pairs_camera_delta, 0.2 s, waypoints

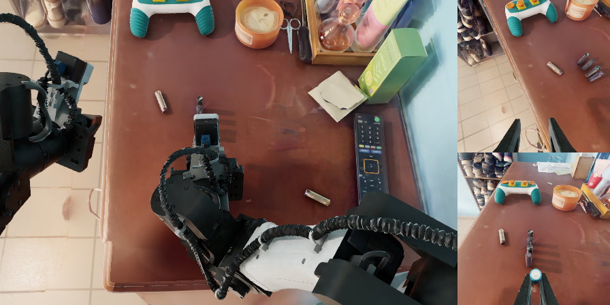R -35 -13 708, -6 -72 69, 100 -3 5, 10. L -210 -51 670, 24 -37 90, 92 37 -9, 30. Camera 732, 7 -39 -92

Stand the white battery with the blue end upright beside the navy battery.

R: position x=-4 y=-5 z=+4 rotation rx=+3.0 ry=-0.6 rz=+2.7 grip=-10 | L: position x=+0 y=+0 z=+0 rotation rx=+0.0 ry=+0.1 rz=+0.0 grip=+1
